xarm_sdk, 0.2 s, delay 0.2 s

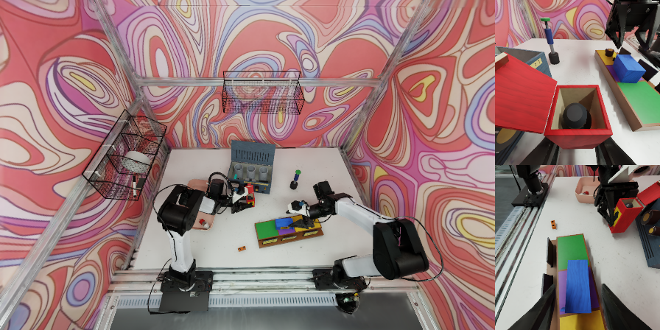R 216 -125 102, -3 82 -57, 100 3 -1, 56. L 324 51 59, 12 -94 -31, -99 -12 0, 36. Camera -121 64 886, 64 -1 -77, -1 -100 0
right.set_servo_cartesian([215.7, -124.9, 101.7, -179.2, -54.9, 90.9])
right.set_gripper_position(530)
left.set_servo_cartesian([323.8, 50.7, 58.7, 179.3, -72.0, -82.3])
left.set_gripper_position(341)

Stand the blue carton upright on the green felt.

right.set_servo_cartesian([220.9, -112.0, 87.4, -181.6, -54.9, 92.2])
right.set_gripper_position(531)
left.set_gripper_position(193)
